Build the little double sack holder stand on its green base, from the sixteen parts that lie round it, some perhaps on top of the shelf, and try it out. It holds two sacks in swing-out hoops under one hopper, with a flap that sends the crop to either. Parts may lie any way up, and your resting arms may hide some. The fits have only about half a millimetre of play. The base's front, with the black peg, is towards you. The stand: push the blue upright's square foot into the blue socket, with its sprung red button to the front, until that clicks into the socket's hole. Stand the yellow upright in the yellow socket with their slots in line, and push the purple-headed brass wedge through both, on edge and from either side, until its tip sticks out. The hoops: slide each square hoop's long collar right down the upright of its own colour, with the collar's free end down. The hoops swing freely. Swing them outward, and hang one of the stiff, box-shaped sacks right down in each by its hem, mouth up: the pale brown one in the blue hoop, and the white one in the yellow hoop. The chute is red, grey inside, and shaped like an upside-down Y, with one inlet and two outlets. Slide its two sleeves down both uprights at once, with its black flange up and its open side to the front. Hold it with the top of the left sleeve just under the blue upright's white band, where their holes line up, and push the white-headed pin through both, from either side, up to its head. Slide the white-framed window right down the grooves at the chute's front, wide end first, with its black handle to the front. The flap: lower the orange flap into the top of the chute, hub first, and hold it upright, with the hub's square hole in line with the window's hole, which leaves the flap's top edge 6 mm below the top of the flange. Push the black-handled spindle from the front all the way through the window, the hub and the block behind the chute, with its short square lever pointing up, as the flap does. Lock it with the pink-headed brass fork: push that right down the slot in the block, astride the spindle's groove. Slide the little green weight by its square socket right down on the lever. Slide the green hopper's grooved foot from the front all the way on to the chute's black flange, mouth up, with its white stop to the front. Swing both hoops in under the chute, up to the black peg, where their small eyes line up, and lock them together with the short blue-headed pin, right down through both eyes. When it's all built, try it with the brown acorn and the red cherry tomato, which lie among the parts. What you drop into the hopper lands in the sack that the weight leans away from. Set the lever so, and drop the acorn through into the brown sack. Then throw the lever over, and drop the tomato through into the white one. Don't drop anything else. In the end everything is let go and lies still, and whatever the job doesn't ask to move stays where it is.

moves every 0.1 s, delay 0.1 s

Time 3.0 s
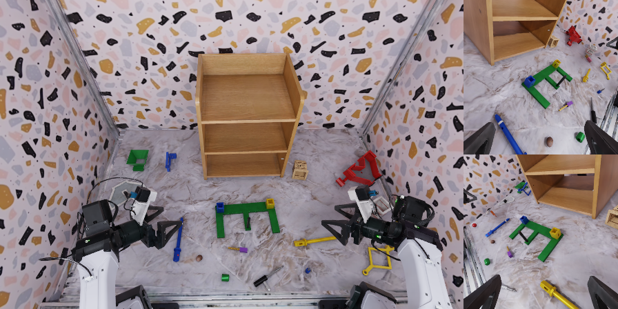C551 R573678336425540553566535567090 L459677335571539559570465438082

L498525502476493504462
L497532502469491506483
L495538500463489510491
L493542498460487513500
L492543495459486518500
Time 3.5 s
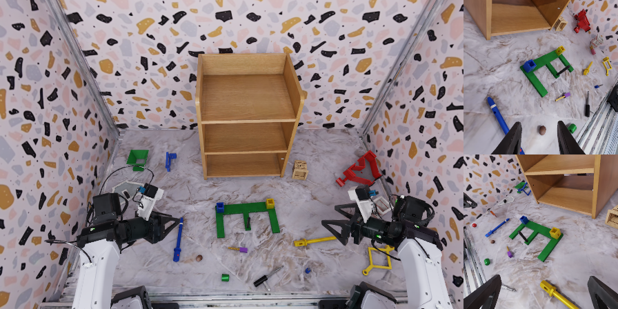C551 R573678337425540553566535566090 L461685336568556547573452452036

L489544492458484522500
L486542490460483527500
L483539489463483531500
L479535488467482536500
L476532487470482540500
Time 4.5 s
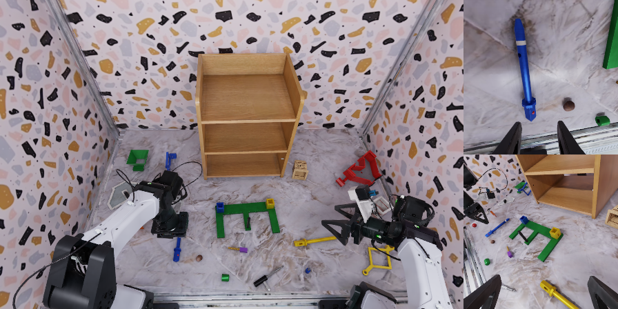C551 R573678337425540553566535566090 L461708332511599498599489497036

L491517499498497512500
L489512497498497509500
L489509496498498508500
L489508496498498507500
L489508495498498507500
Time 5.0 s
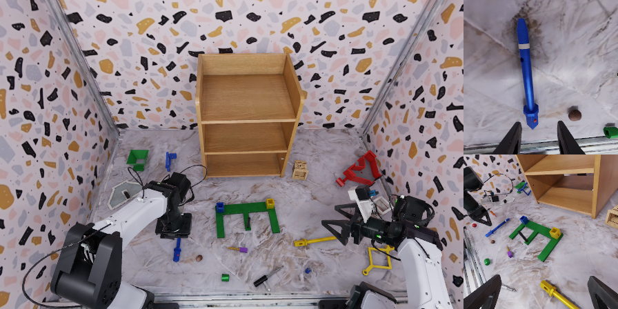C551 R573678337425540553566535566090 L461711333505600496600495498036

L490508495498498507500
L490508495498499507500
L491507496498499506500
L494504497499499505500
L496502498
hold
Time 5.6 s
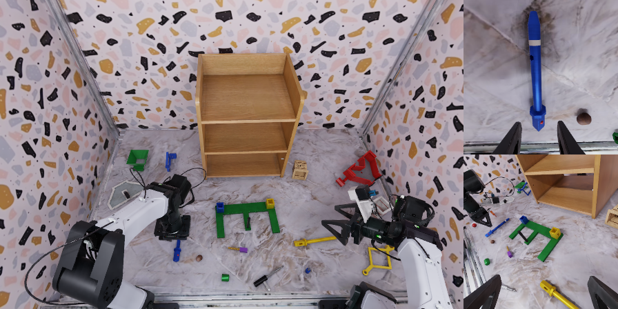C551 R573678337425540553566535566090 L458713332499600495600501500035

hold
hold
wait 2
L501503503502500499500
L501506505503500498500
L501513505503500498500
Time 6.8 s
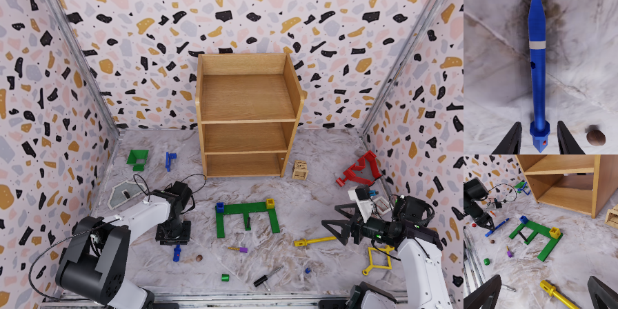C551 R573678337425540553566535566090 L458721331498600496600502500035

L501508500
L501505500
L501502501
hold
hold
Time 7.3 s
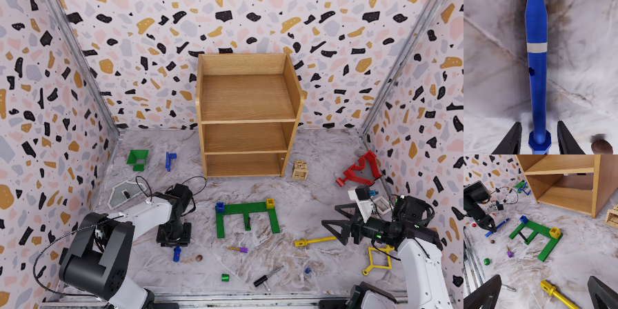C551 R573678337425540553566535566090 L458723331498600495600502500035

hold
hold
hold
L501500500499500499465
L500500500499500500465
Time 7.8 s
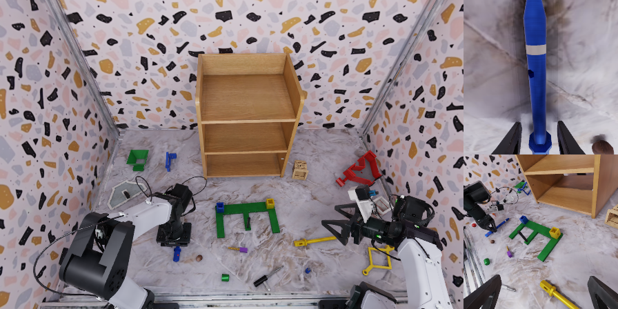C551 R573678337425540553566535566090 L458724331498600495600502499025

L500500500500500500486
L500499500500500500490
L500499500500500500490
L500500500500500500490
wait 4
L502492499499499500490
L503484499
L503477499
R499500500 L503472500
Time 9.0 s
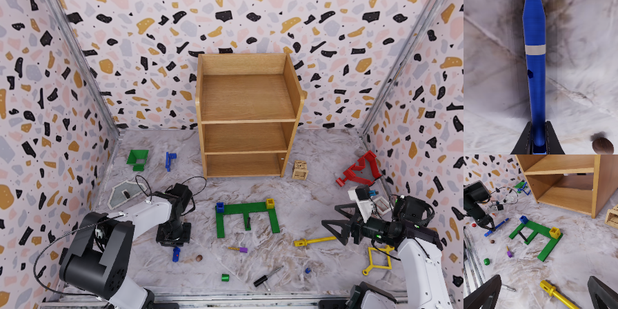C551 R573678337425540553566535566090 L458722331498600494600502499011

R500500500501501501500 L510471511508500498490
R501500499 L516472521515501497490
R497503501497497499460 L530476532523505496490
R492505502493493498460 L540479540528507495490
R479498509491482496462 L554474546534509492490
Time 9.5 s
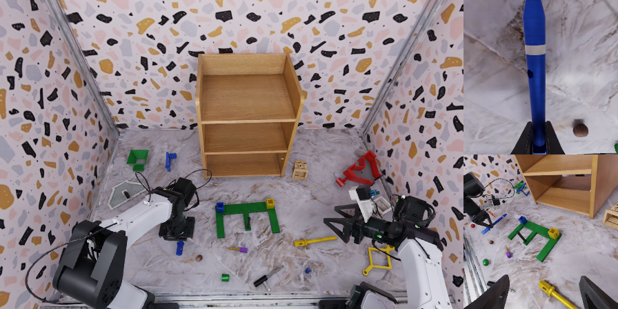C551 R573678337426540553566535566062 L463715334501600503600500494012

R468491515491473494483 L563468550537509489490
R454490520492465493490 L570461546541511485490
R446493520492462492500 L573456540542513483490
R436501515493460492500 L567456528544513480490
R431508511493460492500 L561457519544513478490
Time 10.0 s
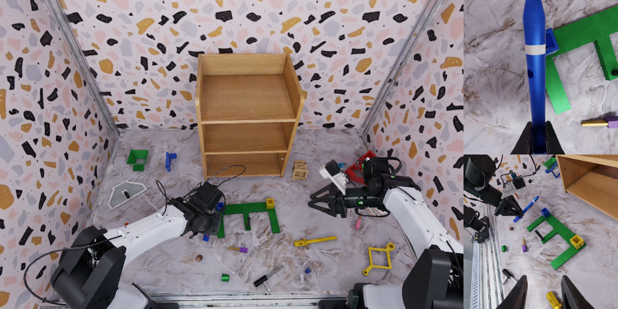C551 R557674347415550515538540584035 L487709344517591538596494472012

R427519502493461492500 L547461508543511477490
R426523495493463493500 L539460503542511476490
R430526486495467495500 L528461497538509477490
R434527482495470496500 L522460494534508477490
R442528480497478497500 L512473493524505484490
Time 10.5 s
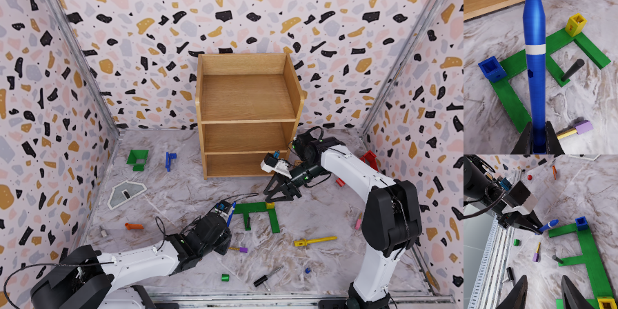C551 R525681350423556469495543590035 L499708338542568561586492450012

R448529482498484498500 L503487493514503492490
R465522481498489498500 L502486500509500494490
R477514485499493499500 L504483505508499494490
R489507491499497499500 L507479507508499493490
R496504495 L507479507508499493490
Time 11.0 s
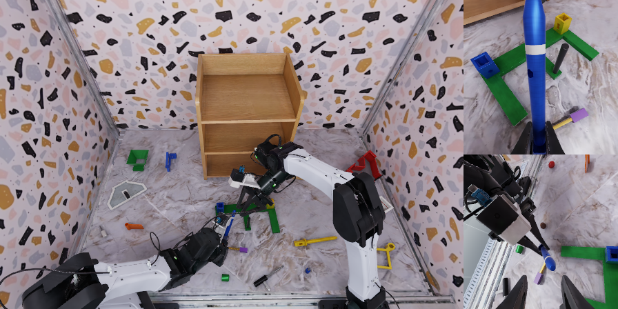C551 R508689343432557453477543587035 L498710334547561564583493445012

R499504497 L506479507508499493490
R500504497497500498500 L506480507508499493490
R501504497497500498500 L506482506507499494490
R501504497497500498500 L505487505505499495490
R501504497497500498500 L503492503502499497490
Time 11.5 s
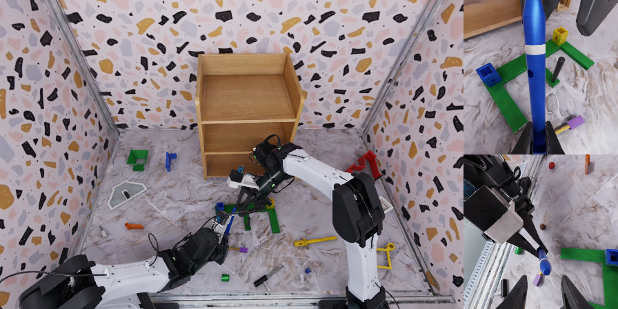C551 R507689343432557454476543587035 L499706335549556567583493445012

R501504497497500498500 L501496502
R501504498
R501502498
hold
hold
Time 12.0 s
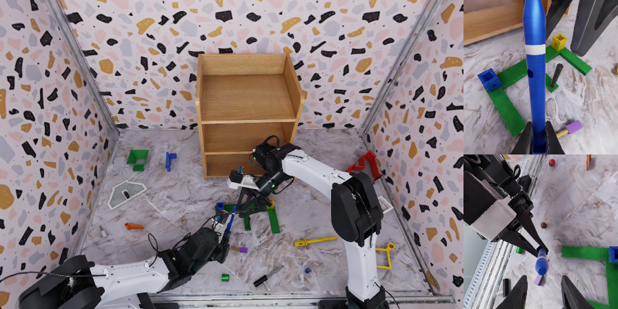C551 R508690343433557452477545586035 L500705335549554568584492446012

hold
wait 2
R495500501502501501500
R491501502504502502500
R486507498504502502500
R484512493503501502500
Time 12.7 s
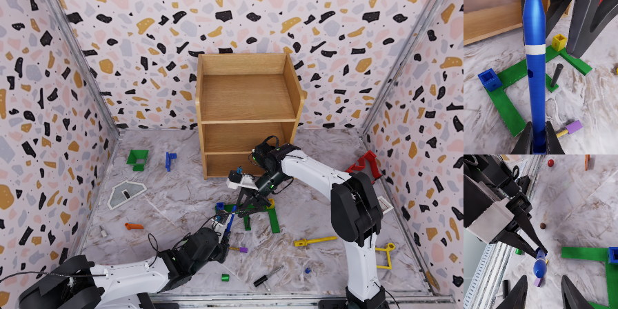C551 R506691343433557453479546586035 L500705335549554568584492446012

R483511492503501502500
R482506494504501503500
R487503494504500503500
R491502492502499502500
R495498494
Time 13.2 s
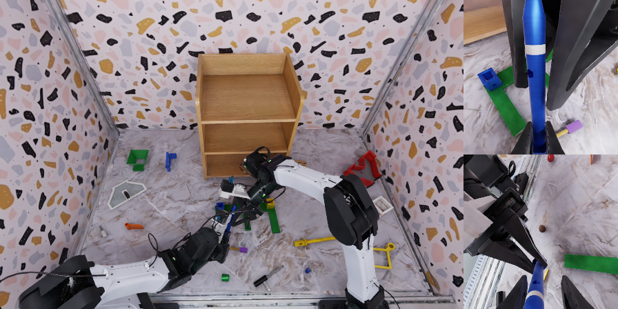C551 R501697339433557452479547586035 L500705335549554568584492446012

R497496496
R499496498503500502500
R499496499503500502500
R499495499503500502500
R499494499503500502500
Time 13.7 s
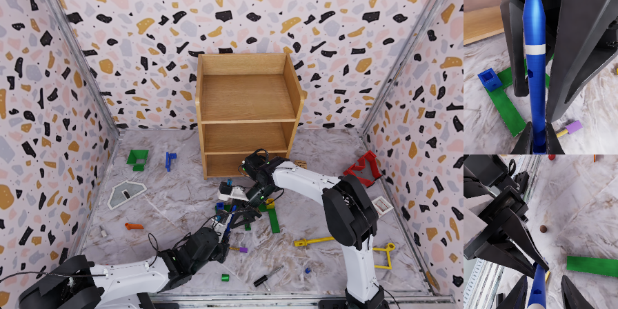C551 R500698338434557452479547585035 L500705335549554568584492446012

R499493499503500502500
R499493500502500502500
R499495501
hold
R500501500500500500465
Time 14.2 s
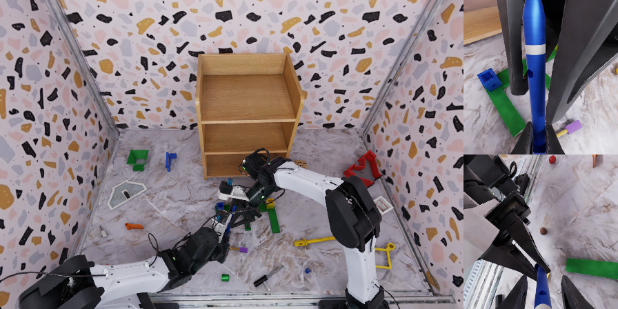C551 R500696337433557453478545587035 L500705335549554568584492446012

R500501500500500500465
R500501500500500500486
R501501501501500500489
R501501501501500500489
R500502501501500500489
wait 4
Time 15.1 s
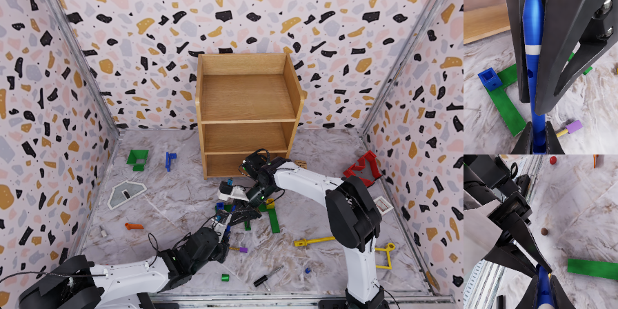C551 R500696337432557453478545586012 L500705335549554568584492446012

hold
L501500500501500500523
L501499500501500500523
L500500500501500500519
R500498498
R500497497
R500497497 L499502499
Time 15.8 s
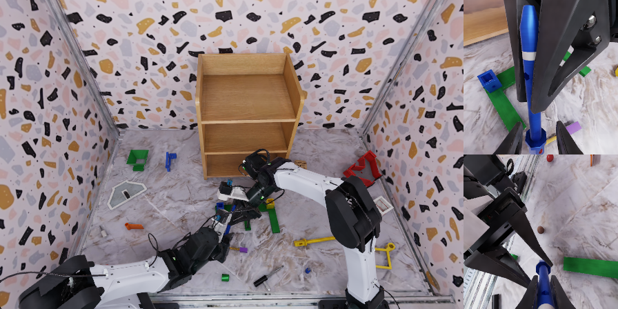C551 R500697338433559455479543588012 L500704336550553569584491446033

R500497498 L493506496497498503500
R500497498 L488510492494496505500
R500496497497500502490 L484503488495497506500
R499496496496500502490 L482495485496499505500
R498497503501498500490 L479494483494504506500
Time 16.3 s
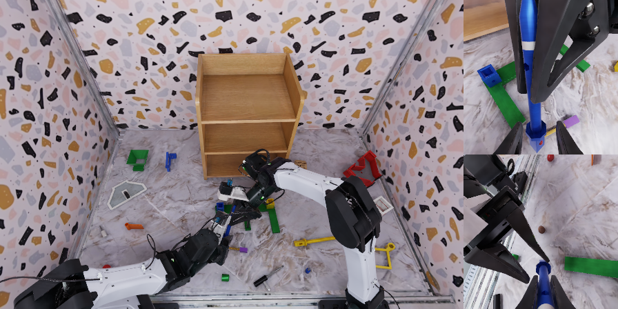C551 R500697338433558454478544587012 L499704333549555567584492446033

R497500509507496497490 L477499482492508508500
R491494528517495495490 L473508484486513510517
R486494543525495492490 L470514487483517511517
R487496550528500484490 L466510490481519506510
R492498550527505477490 L467504488480521500500
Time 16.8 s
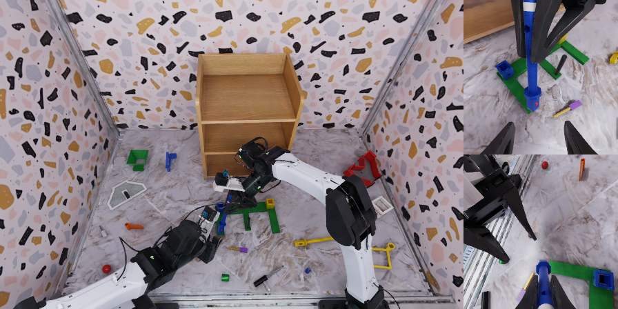C551 R496690346434565462475529592012 L489699333551561561581490442050

R497503544523510475490 L469491484483521491500
R499506540519514475490 L474479481487521484500
R499512531515514482490 L476466479494518477500
R496513527513512489490 L478456480499514472500
R497518517508508493490 L479453484506508473500
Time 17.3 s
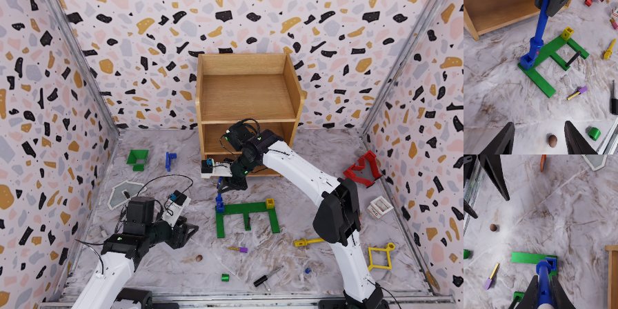C551 R492685359446583488485505599012 L470691337562561550575474439050

R497520511504505494490 L480452488510504475500
R498518508502504495490 L484467491509501483500
R497514507502503497490 L487479493506499489500
R497513508502503497490 L497490492503501493500
R497513508502503497490 L503494492500502494500
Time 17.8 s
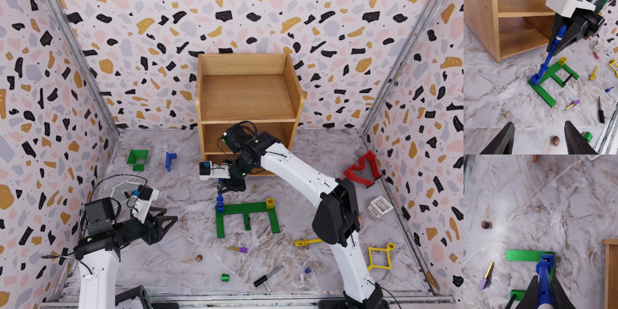C551 R492687360449586492488503599012 L458679337568542560573468440050

R497512508502503497490 L506495492499503495500
R497512508502503497490 L506496493499503495500
R497511507501503498490 L506496493498502495500
R498509506 L505496493498502495500
R499504504 L504497494498502495500
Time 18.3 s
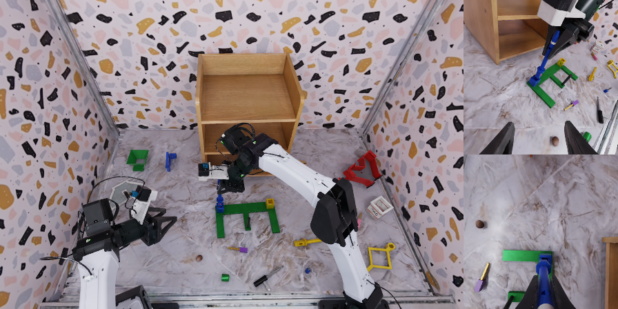C551 R491690362451587493490502599012 L458678337569541560572468438050

L503498496499501497500
L502499498
hold
hold
hold
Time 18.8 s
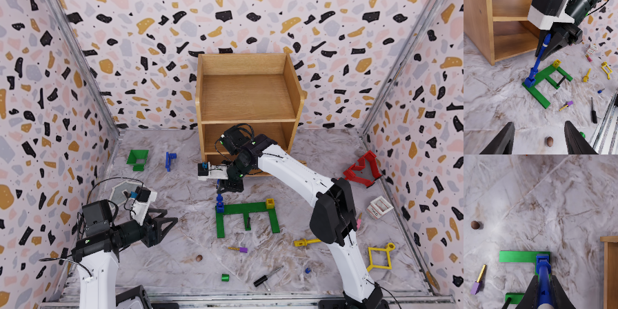C551 R491690362451587495491501600012 L459677335571539559570466438050

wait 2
R500501500501499500490
R500502500
R500504501
R500503500
R500502500
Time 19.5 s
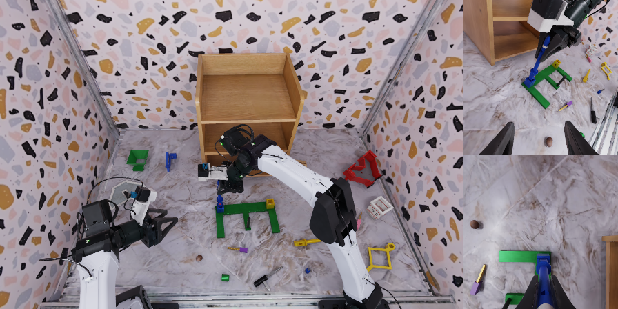C551 R491691362451587494491502600012 L459677335571539559570465438050

hold
R500498500
R500496500
R500496500
R501494500
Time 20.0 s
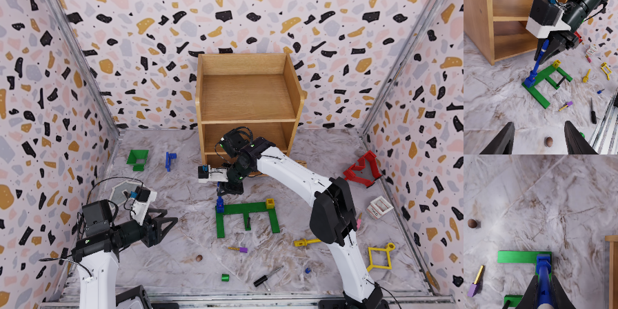C551 R491694362451587494491502600012 L459677335571539559570465438050

R501493499
R501494499
R501494500
R501493500
R501492500
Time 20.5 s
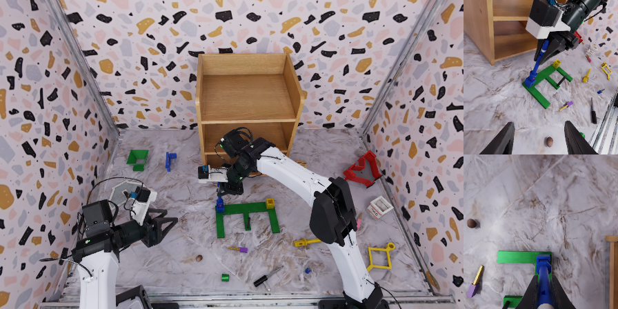C551 R491694362451587494491502600012 L459677335571539559570465438050

R501493500
R501493500
R500495500
hold
hold
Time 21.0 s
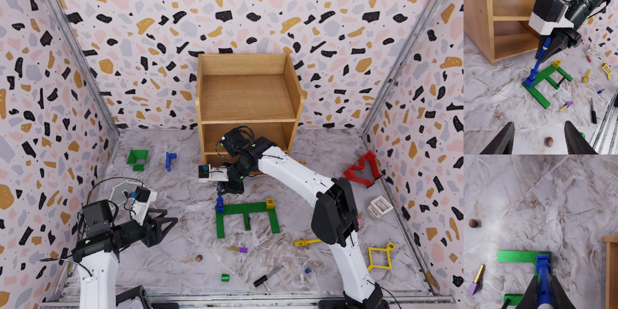C551 R491692362451587495491501600012 L459677335571539559570465438050

hold
hold
hold
hold
hold
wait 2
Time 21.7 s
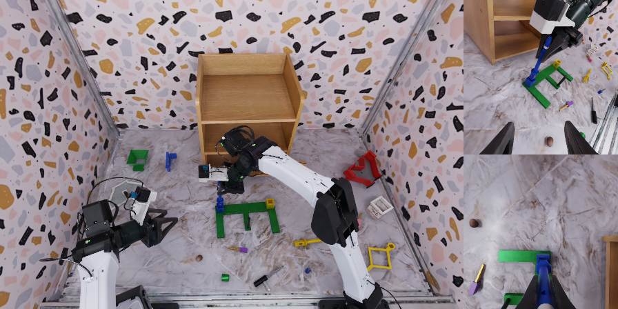C551 R491692362451587495491500600012 L459678336571539559571465438050

R499502500
R499502500
R499502500
R499502500
R500503500
R500503500
R500503499
R500503499
R500503499
R500503500
R500503499
R500503499
R500503499
R500503499
R500503500
R500503500
R500503500
R500503500
R500503500
R500502500
R500502500
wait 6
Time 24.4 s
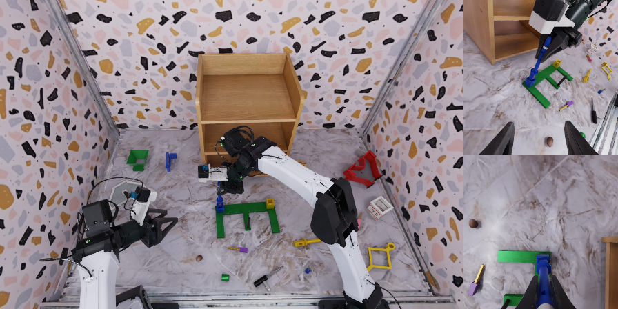C551 R491692362451587495490500600012 L459678336571539559571465438050

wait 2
R500500501
R501501501
R501501502500501501490
R502502502
R502503502
R502502502
R502501503
R501501503
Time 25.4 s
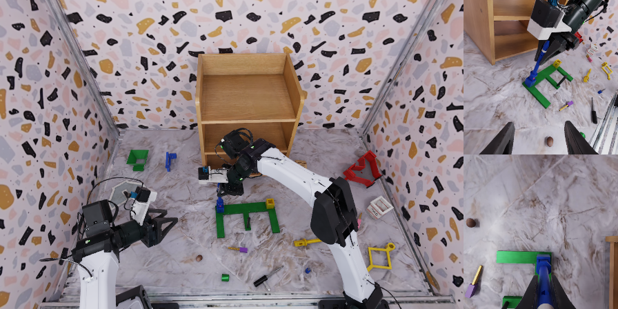C551 R491695362451587494491501600012 L459678336571539559571465438050

R501501503
R500500503
R501501502
R500500502
R501500502
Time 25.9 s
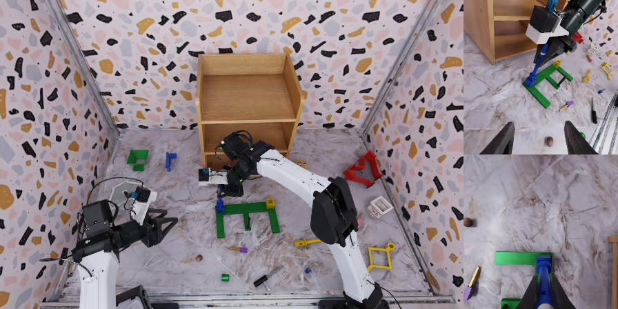C551 R491697362451587494491501600012 L459678336571539559571465438050

R502500501
R502498501
R502496501
R502493501
R502492501
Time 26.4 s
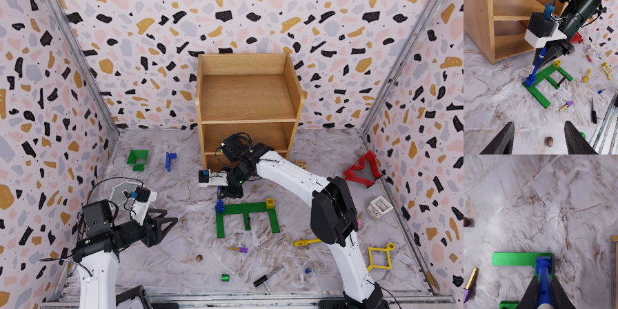C551 R491699362451587494491501600012 L459678336571539559571465438050

R502493501
R501493501
R501492500
R501492500
R500492500
R501492500
R500493500
R500493500
R500494500
R500496500
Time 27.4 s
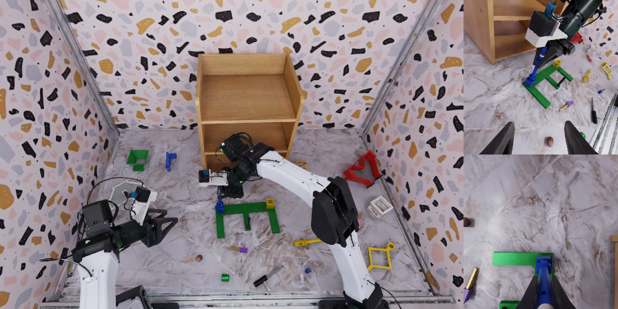C551 R491698362451587495491501600012 L459678336571539559571465438050

R500497500
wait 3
R504508498498500497490
R508518495496500494490
R512526493495501491490
R516535491493501488490
R520544488491501485490
R524552486490501482490
R524554486490501482490
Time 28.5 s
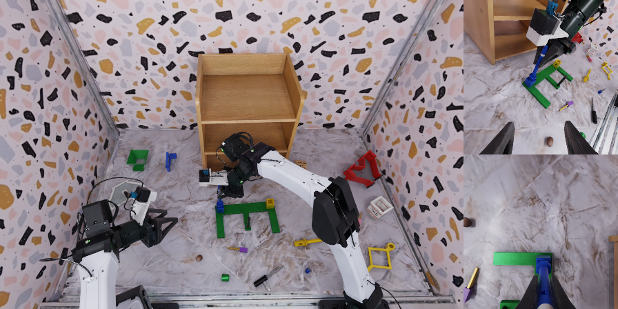C551 R491698362451587495491501600012 L459678336571539559571465438050

R524555486490501482490
R523556486490501482490
R523557486490501482490
R524555486490501482490
R524553486490502482490
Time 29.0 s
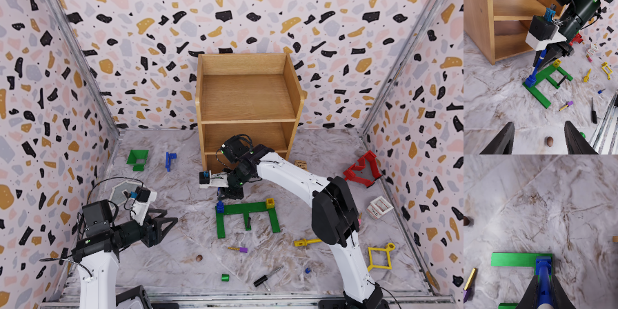C551 R491700362451587494490501600012 L459678336571539559571465438050

R524549486490502483490
R524549486490502483490
R517536490493501487490
R510523494496501492490
R503511497498500497490
R497499502501500501490
R497500501
R497500501
R498501500
R498502500
R498502500
R498502500
R498502500
R498501500
R499501500
R499502501
R499501501
hold
hold
R499501501
R500501501
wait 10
R499501501500500500523
R499501501500500500523
R500501501500500500519
R502502498
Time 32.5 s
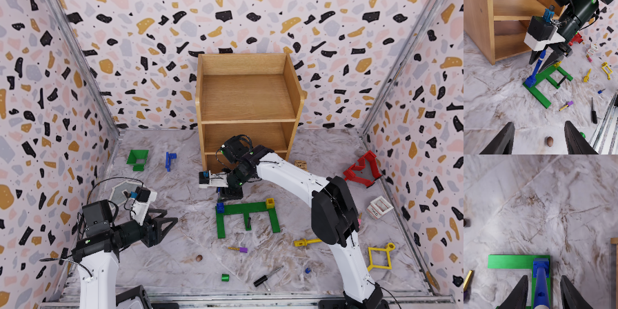C551 R491700363450586495490500600033 L459678336571539559571465438050

R502503497
R502503497
R506495497
R509487497498499499500
R514482499499499498500
R519478501501500498500
R526483500501500496500
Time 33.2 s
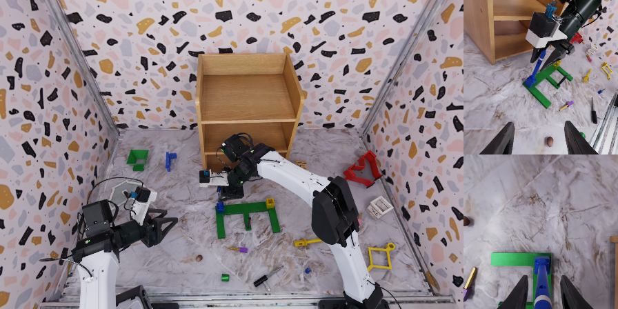C551 R492698362451587495490501600033 L459678336571539559571465438050

R531486498502499495500
R540490498504498493500
R548496498505498491500
R562502495506498488500
R570504493507497486500
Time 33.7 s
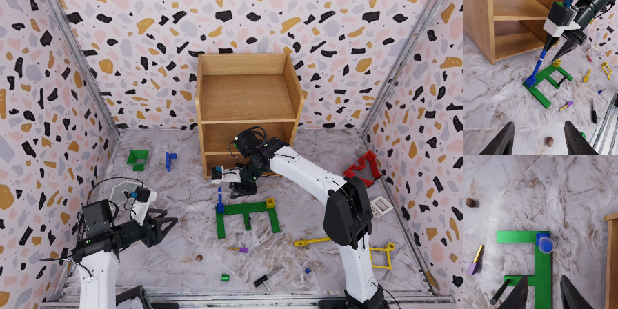C551 R504694363455589497491499600033 L459678336571539559571465438050

R579506487506497484500
R581507483506496483500
R583511475504495482500
R583514470503494482500
R581517464501493482500
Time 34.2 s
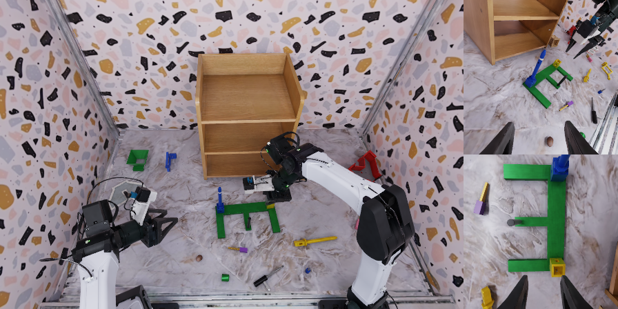C551 R534696357471596502491496599033 L459678336571539559571465438050

R579518460500493482500
R572520460501493483500
R566522461502493484500
R551528467502495488500
R539533473501497491500
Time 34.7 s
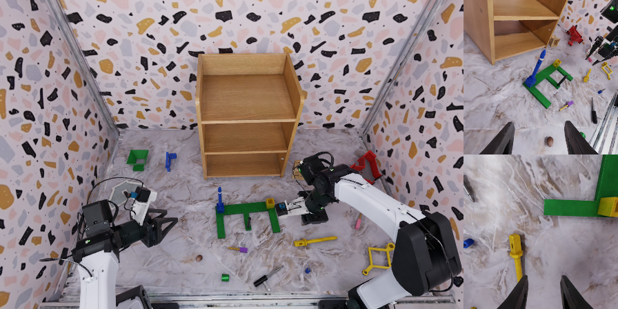C551 R562703341488599502487497599033 L459678336571539559571465438050

R525531479498497493500
R517526481495497494500
R510514489496498496500
R507509492497498497500
R506506494497498497500
